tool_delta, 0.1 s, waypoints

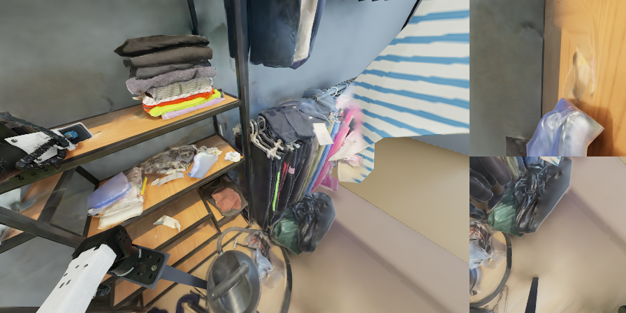R 517 169 170, 10 88 46, 98 -1 -21, 94. L -434 128 245, -38 21 90, 17 97 -16, 28. Camera 768, -7 67 74, 99 11 0

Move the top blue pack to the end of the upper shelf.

R500500500500500500501 L493474512513500497494
